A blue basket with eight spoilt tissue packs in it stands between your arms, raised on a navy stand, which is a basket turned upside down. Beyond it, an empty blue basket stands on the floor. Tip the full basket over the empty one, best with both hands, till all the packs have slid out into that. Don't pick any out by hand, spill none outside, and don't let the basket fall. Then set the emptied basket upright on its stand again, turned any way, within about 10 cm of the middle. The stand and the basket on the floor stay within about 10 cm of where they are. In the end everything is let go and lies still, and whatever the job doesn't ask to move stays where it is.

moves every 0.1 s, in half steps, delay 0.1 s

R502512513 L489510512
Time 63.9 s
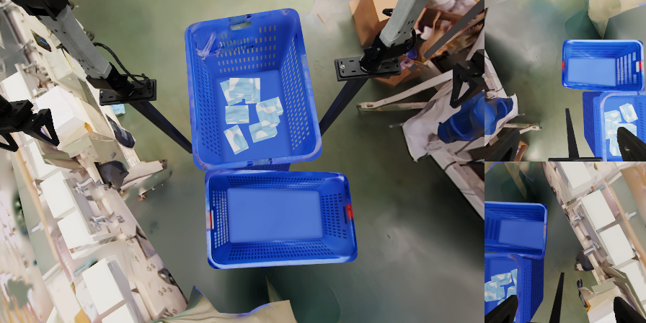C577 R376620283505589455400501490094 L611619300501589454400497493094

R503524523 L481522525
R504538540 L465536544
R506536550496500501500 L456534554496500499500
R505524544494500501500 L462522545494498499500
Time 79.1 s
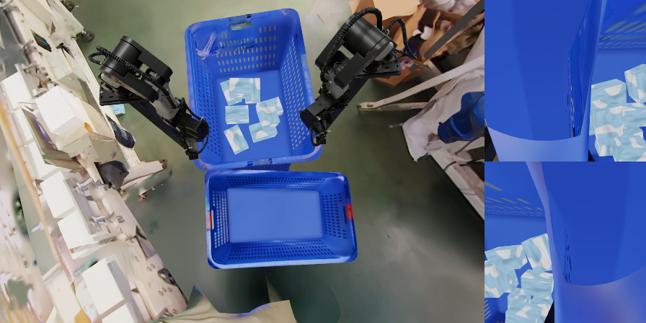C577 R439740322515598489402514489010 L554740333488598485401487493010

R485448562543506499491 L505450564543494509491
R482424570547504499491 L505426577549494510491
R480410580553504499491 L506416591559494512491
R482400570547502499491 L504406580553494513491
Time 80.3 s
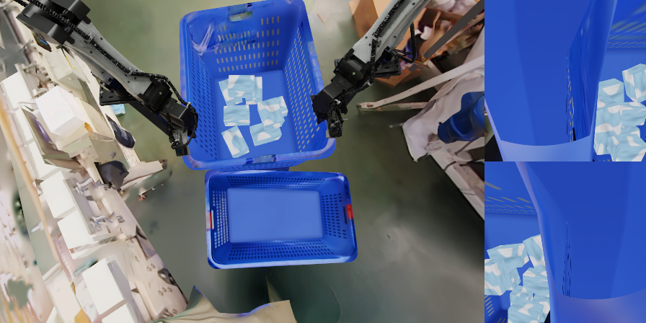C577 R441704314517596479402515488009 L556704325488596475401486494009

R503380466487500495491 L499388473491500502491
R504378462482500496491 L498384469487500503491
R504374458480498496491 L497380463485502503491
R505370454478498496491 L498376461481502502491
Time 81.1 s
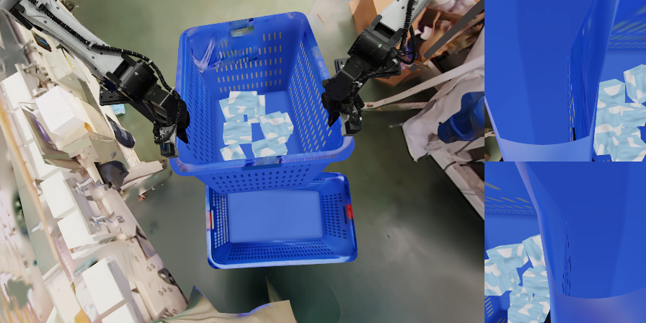C577 R442677301519590460402513485009 L557677312491589455401488495009

R507394465476496497491 L493398464479506502491
R506412473480496496491 L493416472483506503491
R506424479483496494491 L494430480485504503491
R506430483485496495491 L493438486487504505491
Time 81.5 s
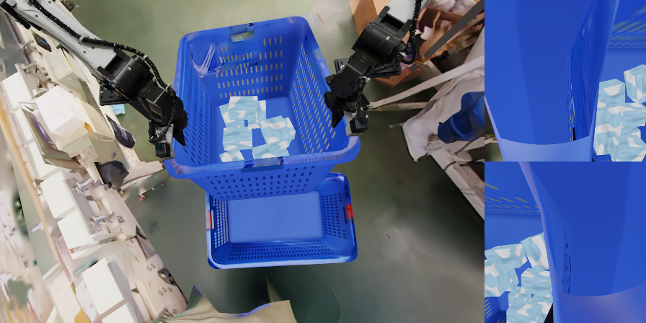C577 R442671297518588455402512485010 L558671309492587451401489496009

R505432485485494495491 L495440487487504505491
R508432483485494495491 L495440487487504505491
R507432485485494495491 L493440486487504505491
R505438485485496495491 L493444486489504504491
R504454489489496496491 L494458489491504504491
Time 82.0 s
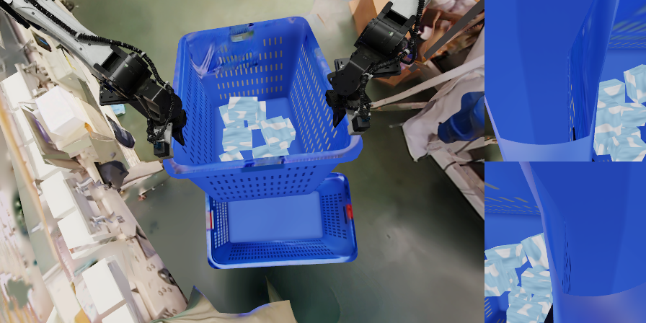C577 R443667297518587454402512484010 L558667308492586449401488496009

R504476493493498496491 L495478495495504503491
R505492495 L496494499
R504502499 L493502503
R504504501 L493504503
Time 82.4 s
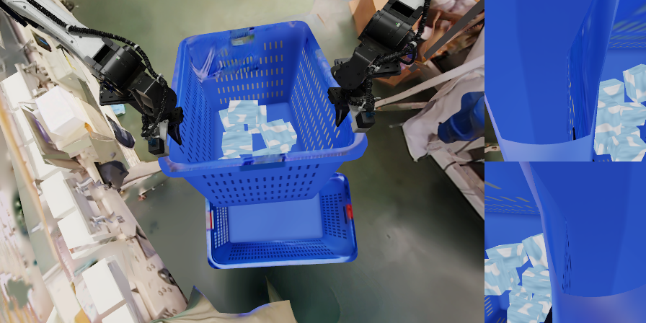C577 R443662295519585450402512483009 L558663307491584446401488497009

R504504501 L495504503
R506484489495498497491 L496484489496500501491
R508464479489500496491 L499462475487500502491
R514428462477500493491 L501424457473498501491
R519392447467500491491 L503392437461496500491
R519366435457500489491 L503364423451496500491
R521352425451502488491 L504348411443494501491
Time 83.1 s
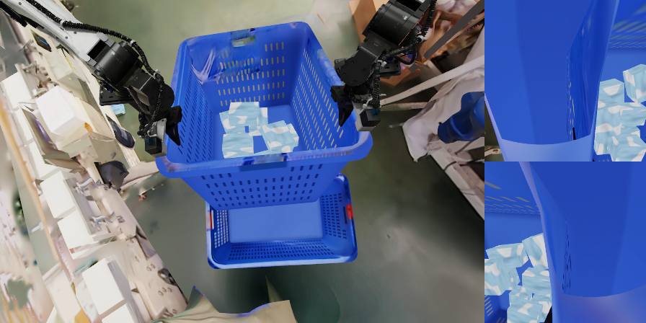C577 R443656293520582447402512482009 L558656304492581442401488498009

R521348425447500487491 L504342411439494500491
R521348425448500485491 L503342415439494500491
R519346428446502485491 L503340417439494500491
R520378443456500487491 L499372433449494502491
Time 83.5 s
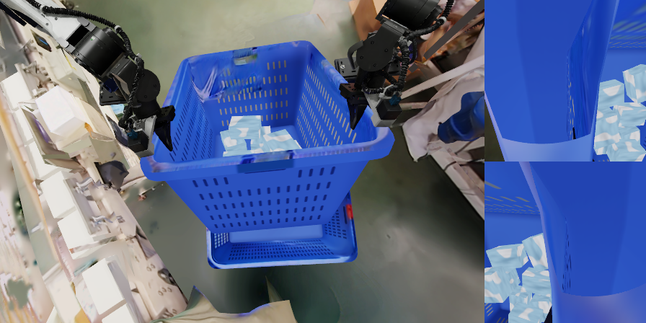C577 R444640285521572434403511480009 L559640296493570429401490499009

R522368441454500486491 L500362429445494501491
R521356439450500486491 L501352427442494503491
R519374447456500487491 L501368433449494502491
R521354437448500485491 L503348425441492500491
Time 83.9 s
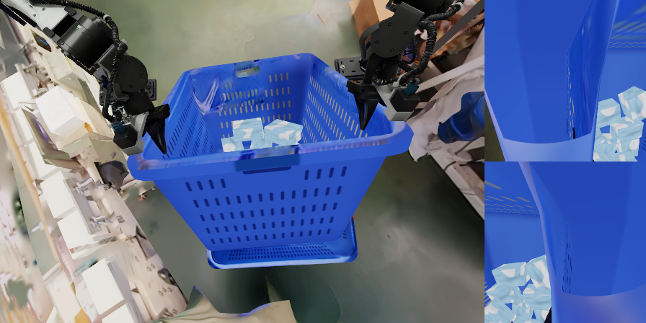C577 R445629280523564427403510479009 L560629292494563422400491501009

R520376443454502486491 L502370431447492501491
R519356437447502487491 L505350425438492502491
R521376445454502486491 L505370434445492501491
R521356437446502485491 L509346428438490502491
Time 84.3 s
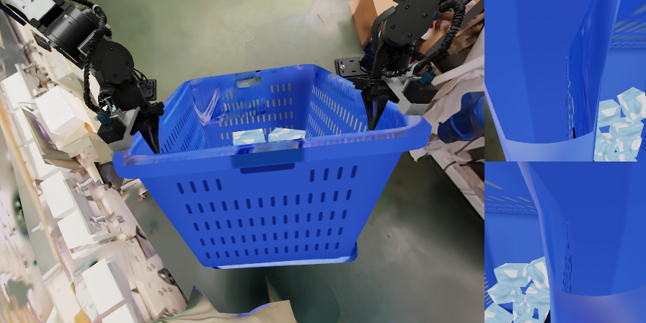C577 R445619277524557421403509477009 L560620288493555417400491502009

R522374443452502486491 L507362436443490501491
R523356437446502485491 L510344431439490500491
R521368445450502486491 L510358439443490501491
R523350439444502486491 L512338433436492501491
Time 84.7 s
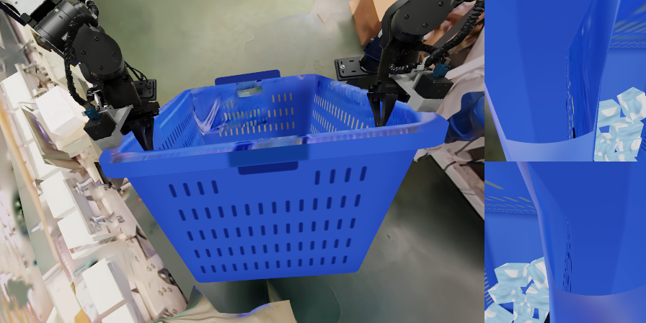C577 R445612274524551417403508477009 L561613284493549413400492504009

R521364447447502487491 L512352441440492502491
R520376453451500488491 L508364449444492503492
R519360449446502487491 L509350445438492502491
R518370453449500488491 L508360449442492503491
